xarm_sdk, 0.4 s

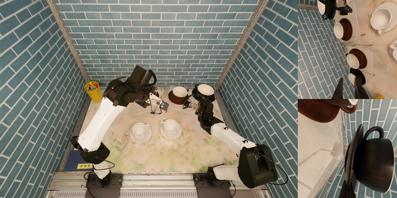R 409 -302 216, 88 -32 -35, 32 -13 94, 4. L 297 32 409, 55 -46 -70, -54 44 -72, 18. Camera -132 57 892, 65 -1 -76, -1 -100 0
right.set_servo_cartesian([409.2, -301.6, 215.7, 110.2, -0.7, 69.7])
right.set_gripper_position(36)
left.set_servo_cartesian([297.0, 32.0, 409.5, -134.3, -0.3, -129.5])
left.set_gripper_position(158)

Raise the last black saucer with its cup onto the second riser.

right.set_servo_cartesian([418.9, -300.9, 192.3, 111.2, 0.1, 70.2])
right.set_gripper_position(0)
left.set_servo_cartesian([296.7, 32.2, 409.6, -134.3, -0.2, -129.5])
left.set_gripper_position(162)
